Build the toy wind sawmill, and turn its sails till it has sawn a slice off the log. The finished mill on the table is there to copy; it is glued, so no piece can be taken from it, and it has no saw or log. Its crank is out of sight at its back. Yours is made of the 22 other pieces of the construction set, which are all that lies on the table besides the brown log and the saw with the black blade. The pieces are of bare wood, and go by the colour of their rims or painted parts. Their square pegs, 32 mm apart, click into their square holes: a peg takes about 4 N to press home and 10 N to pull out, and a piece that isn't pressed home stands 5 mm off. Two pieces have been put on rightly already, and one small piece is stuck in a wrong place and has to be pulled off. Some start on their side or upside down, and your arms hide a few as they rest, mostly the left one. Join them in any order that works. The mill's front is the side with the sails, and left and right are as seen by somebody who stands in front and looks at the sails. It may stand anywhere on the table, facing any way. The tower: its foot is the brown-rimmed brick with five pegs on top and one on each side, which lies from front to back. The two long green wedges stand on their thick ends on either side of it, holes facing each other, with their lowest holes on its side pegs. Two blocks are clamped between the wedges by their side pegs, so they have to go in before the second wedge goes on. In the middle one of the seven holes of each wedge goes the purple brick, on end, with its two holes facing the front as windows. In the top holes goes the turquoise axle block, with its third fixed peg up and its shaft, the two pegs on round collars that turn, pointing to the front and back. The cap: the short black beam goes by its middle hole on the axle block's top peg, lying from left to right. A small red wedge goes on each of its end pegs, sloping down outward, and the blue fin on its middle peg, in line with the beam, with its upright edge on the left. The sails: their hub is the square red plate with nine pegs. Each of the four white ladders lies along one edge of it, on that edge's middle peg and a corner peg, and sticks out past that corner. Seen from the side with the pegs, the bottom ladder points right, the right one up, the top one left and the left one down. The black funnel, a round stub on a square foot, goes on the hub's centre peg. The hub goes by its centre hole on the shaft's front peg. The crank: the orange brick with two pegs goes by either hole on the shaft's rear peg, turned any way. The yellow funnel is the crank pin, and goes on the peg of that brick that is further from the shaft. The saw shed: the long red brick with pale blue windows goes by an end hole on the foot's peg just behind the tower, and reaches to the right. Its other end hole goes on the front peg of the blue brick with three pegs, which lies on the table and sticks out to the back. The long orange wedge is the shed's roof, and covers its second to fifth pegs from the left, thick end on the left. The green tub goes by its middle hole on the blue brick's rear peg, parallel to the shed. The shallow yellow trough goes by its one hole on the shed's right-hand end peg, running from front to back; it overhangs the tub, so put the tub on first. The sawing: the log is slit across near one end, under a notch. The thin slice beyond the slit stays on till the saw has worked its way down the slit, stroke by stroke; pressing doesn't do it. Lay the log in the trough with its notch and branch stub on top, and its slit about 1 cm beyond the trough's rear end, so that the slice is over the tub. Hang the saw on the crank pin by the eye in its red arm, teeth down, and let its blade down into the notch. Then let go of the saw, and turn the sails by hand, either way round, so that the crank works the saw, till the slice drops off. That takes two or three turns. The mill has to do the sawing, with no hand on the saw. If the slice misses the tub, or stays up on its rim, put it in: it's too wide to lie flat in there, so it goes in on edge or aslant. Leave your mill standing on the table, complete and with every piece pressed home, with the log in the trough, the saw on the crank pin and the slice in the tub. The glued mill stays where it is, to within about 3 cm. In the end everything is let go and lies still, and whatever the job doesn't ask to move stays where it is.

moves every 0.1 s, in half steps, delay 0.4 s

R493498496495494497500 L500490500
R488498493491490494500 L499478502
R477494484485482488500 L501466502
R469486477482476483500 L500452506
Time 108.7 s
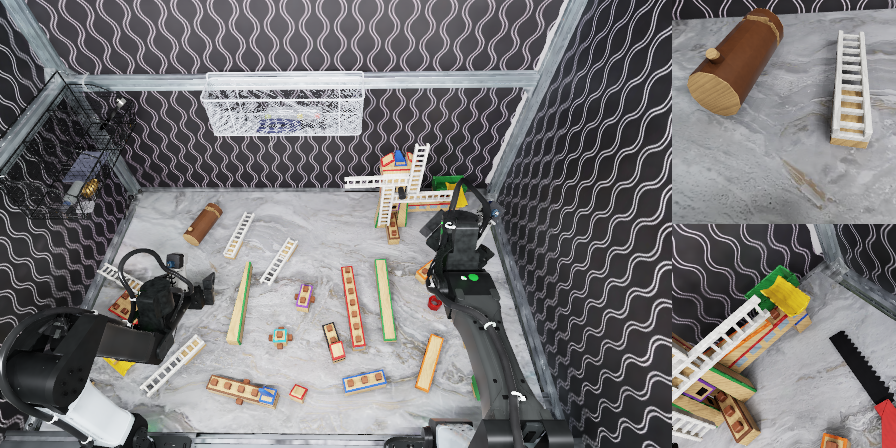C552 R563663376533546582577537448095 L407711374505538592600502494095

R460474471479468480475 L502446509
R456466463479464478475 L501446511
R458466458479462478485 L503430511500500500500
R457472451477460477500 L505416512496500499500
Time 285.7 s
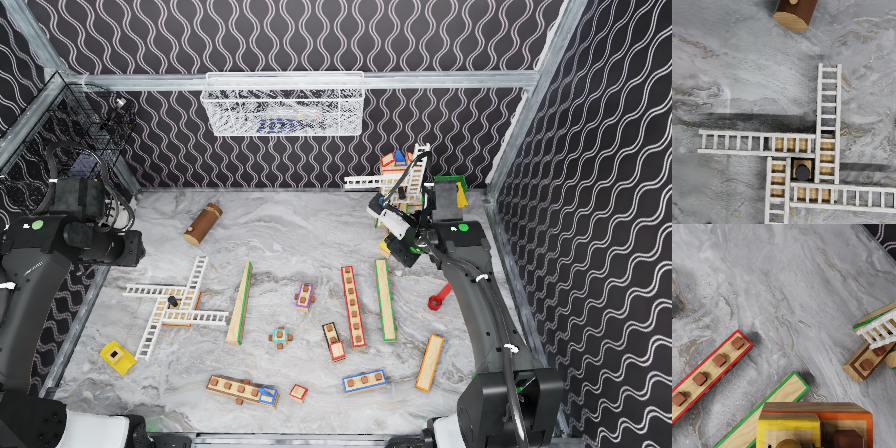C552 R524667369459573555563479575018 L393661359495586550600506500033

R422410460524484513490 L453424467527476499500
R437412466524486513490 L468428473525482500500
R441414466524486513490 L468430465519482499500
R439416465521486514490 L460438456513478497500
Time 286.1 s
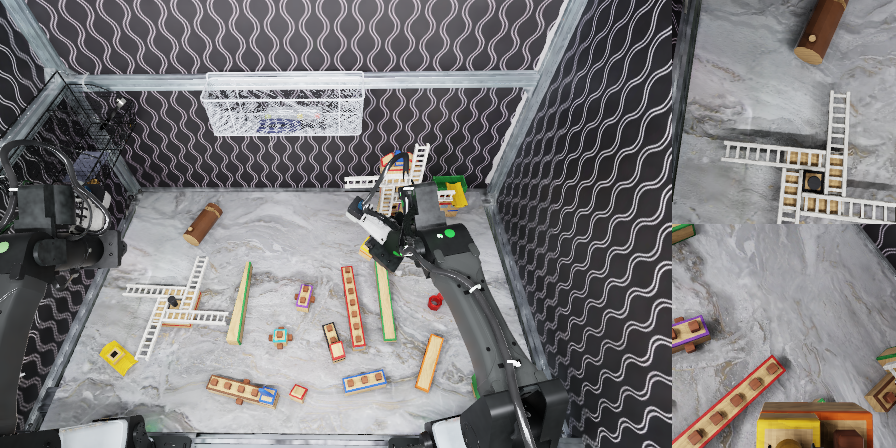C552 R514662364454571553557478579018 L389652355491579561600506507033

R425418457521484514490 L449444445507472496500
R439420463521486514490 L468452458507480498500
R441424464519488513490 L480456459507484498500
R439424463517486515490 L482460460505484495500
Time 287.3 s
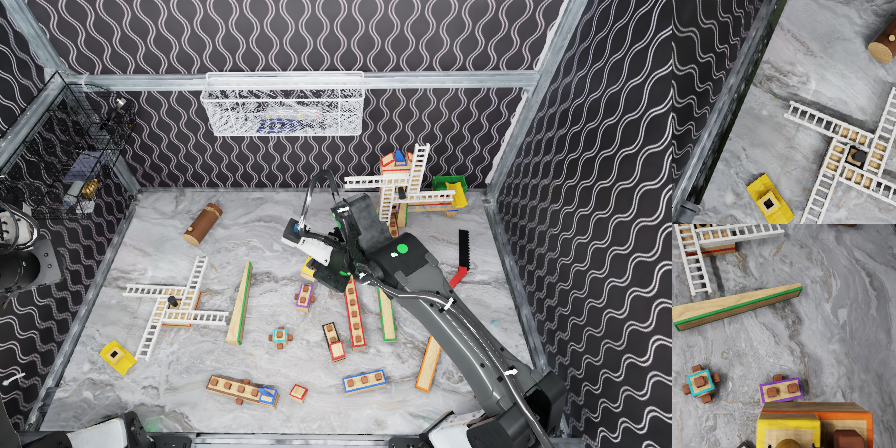C552 R484656347440569539537480591018 L374640337476580555593503537033

R418454468507486512490 L497480503510498503500
R434454470507488512490 L498478506512498503500
R437460473505490512490 L498478506512500503500
R434462476505490512490 L498478506512500503500
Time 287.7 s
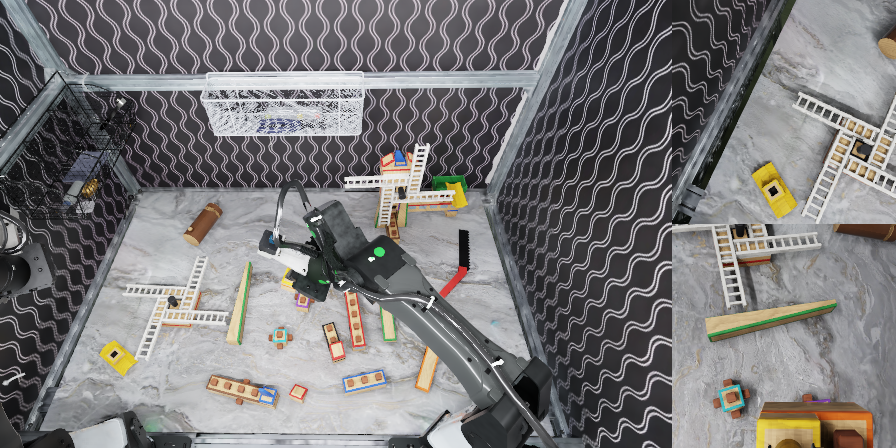C552 R475657341437571533529483594018 L373639334474581553591502541033

R418466474505488512490 L498480506512500503500
R434464476507490514490 L498482506510500503500
R435470479505492512490 L499486504508500502500
R432470484505492512490 L499492504
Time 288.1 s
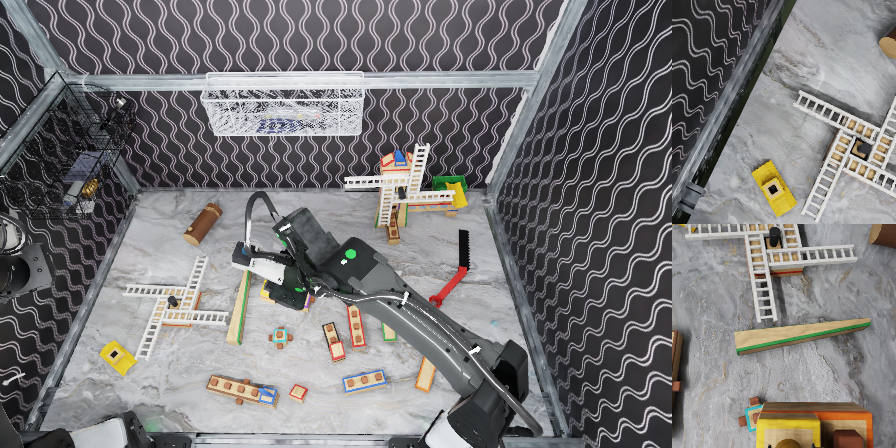C552 R464660336436573526522485596018 L373639333474581553591502541033

R415474484505490512490
R432472482505490512490
R438480485503492511490
R437480489505494512490
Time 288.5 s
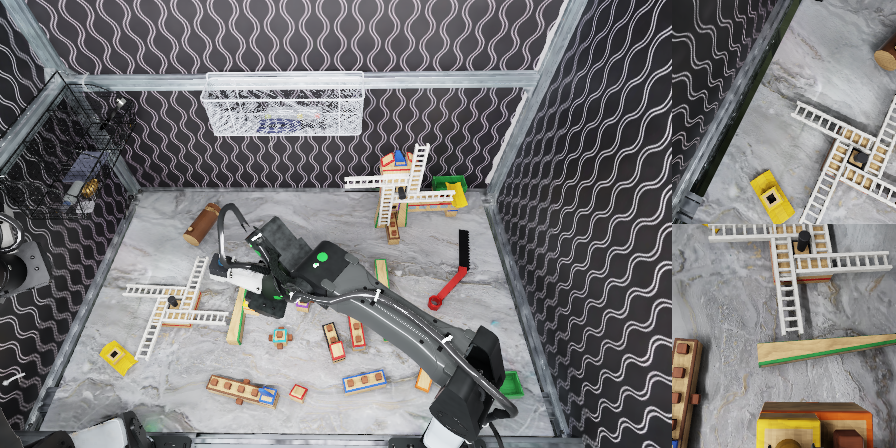C552 R455664333437576520517488598018 L373636334473578557591501541033

R420486489503492511490
R435480489505494512490
R435486489505494512490
R437490489505494512490
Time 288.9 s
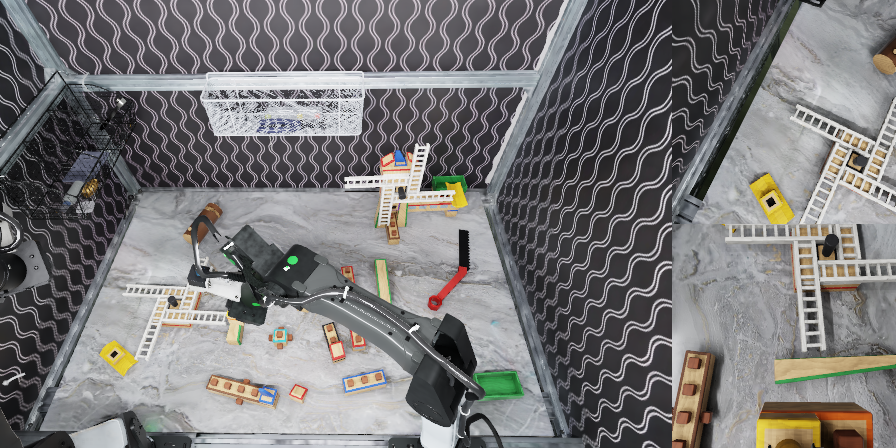C552 R447670330440578514512491599018 L373636334473577557591501541033

R424494490503494511490
R434484491505494512490
R437492489505494512490
R437494487505494512490
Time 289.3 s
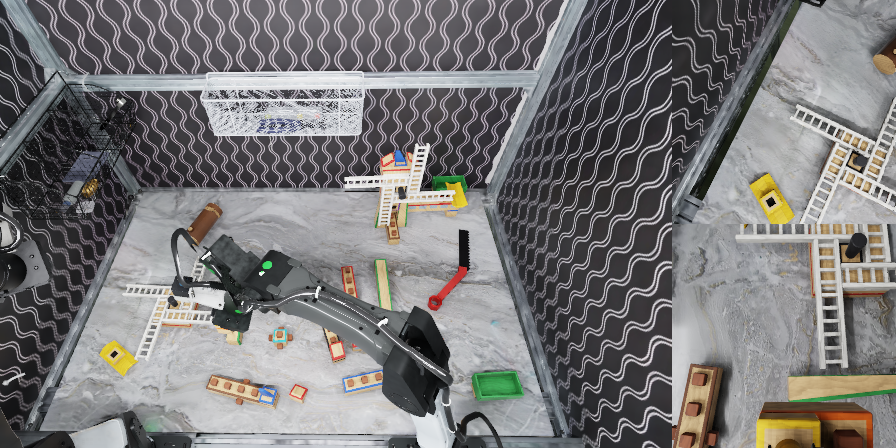C552 R439677329443581510509494599018 L373636334473577557591501541033

R427502487503494511490
R435490489505494514490
R438496485503494511490
R436498483505494512490
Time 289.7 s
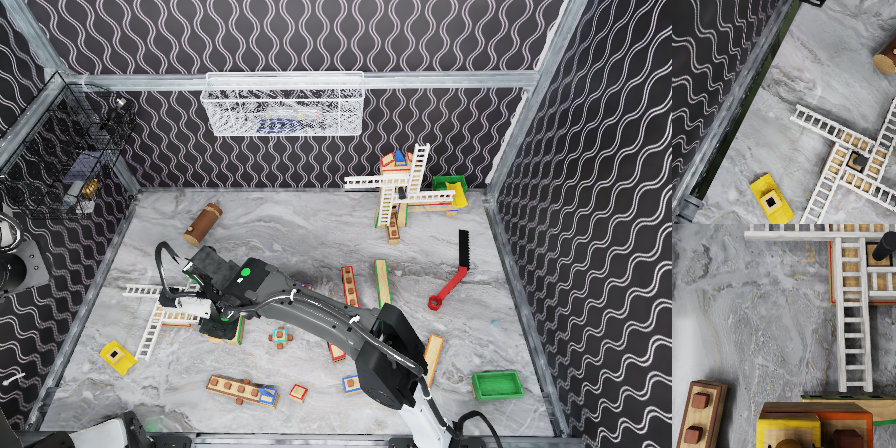C552 R432686327446584506506496600018 L373636334473577557591501541033

R429504481505494512490
R441496482505496512490
R444502479503494511490
R444496483503496511490
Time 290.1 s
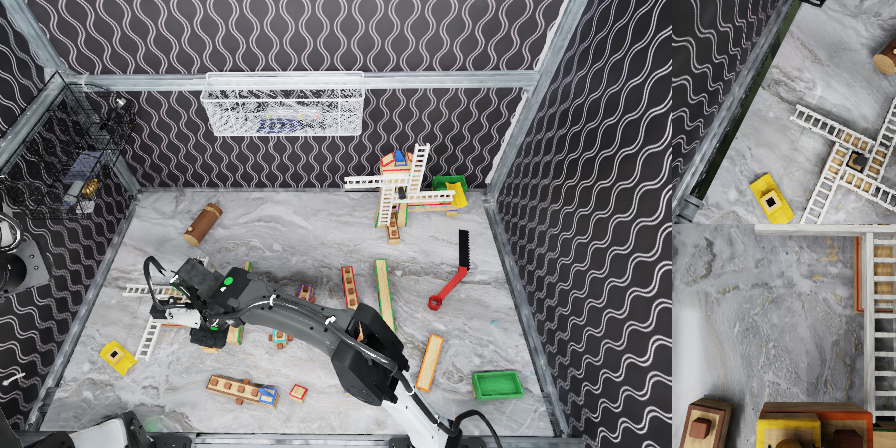C552 R426694325450586503503499600018 L373636334473577557591501541033

R442494486505496514490
R447486488505496514490
R457486489505496514490
R461480492506496516490
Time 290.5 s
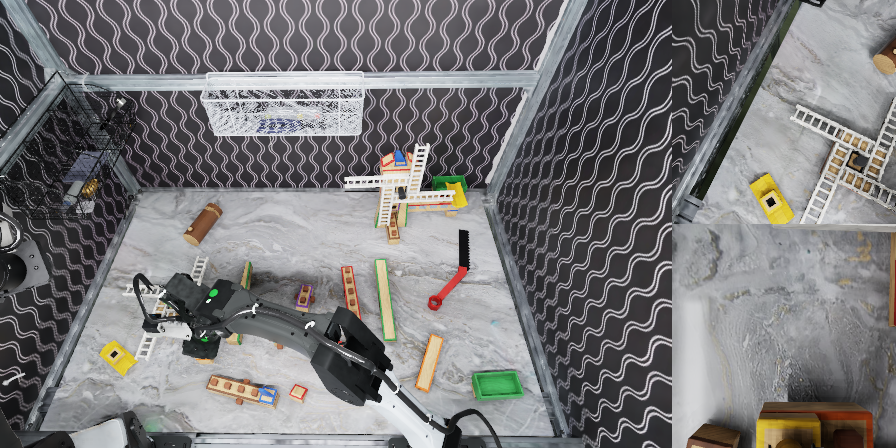C552 R421703322453588500501500600018 L373636334473577557591501541033

R462476496507498519490
R462480494506498518490
R467486493504498516490
R472490490505496514490
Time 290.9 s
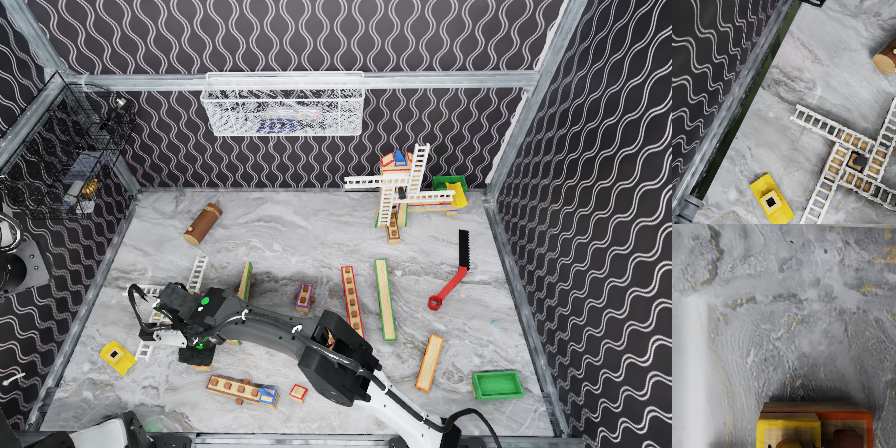C552 R418710321456590499500502600018 L373636334473577557591501541033

R473494491505496512490
R478500490503496511490
R480504490504498509490
R484504491502498507490
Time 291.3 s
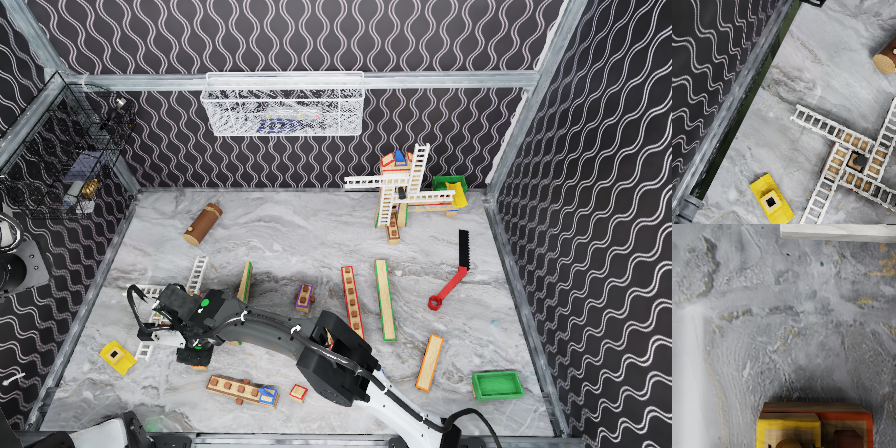C552 R416710321453588500500500600018 L373636334473577557591501541033

R488502493502498507490
R490502491
R490502491
R490502491
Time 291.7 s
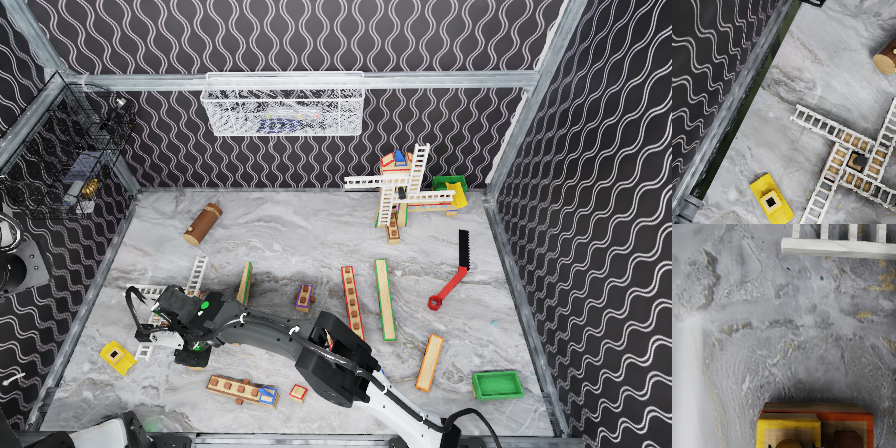C552 R414711321451587500500499600018 L373636334473577557591501541033

R490502491
R492502492
R496502493
R496502493
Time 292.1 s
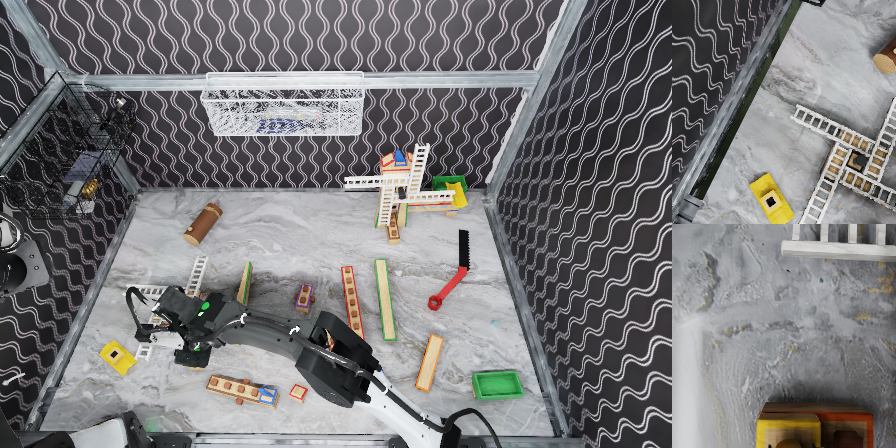C552 R414711321450586501500499600018 L373636334473577557591501541033

R498502493
R498502493
R498502493
R500502494
